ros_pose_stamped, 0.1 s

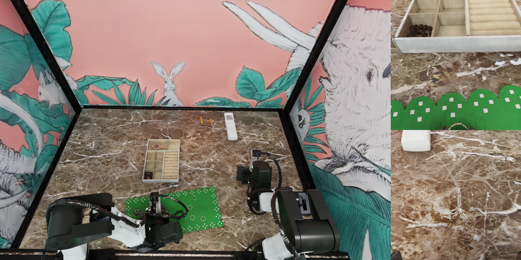R 356 -312 57, 83 -10 -55, -7 -99 8, 91. L 205 80 15, 88 5 -48, 5 -100 -2, 18. Camera -111 -60 884, 63 -1 -78, 1 -100 2
right_pose: {position: {x: 0.3558, y: -0.3124, z: 0.0567}, orientation: {x: 0.880, y: -0.011, z: 0.471, w: 0.052}}
right_gripper: {position: 0.0906}
left_pose: {position: {x: 0.2047, y: 0.0800, z: 0.0154}, orientation: {x: -0.860, y: -0.018, z: -0.509, w: 0.021}}
left_gripper: {position: 0.0179}

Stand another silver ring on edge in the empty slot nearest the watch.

right_pose: {position: {x: 0.3559, y: -0.3123, z: 0.0569}, orientation: {x: 0.880, y: -0.011, z: 0.472, w: 0.052}}
left_pose: {position: {x: 0.2071, y: 0.0796, z: 0.0349}, orientation: {x: -0.863, y: -0.022, z: -0.504, w: 0.013}}
left_gripper: {position: 0.0136}
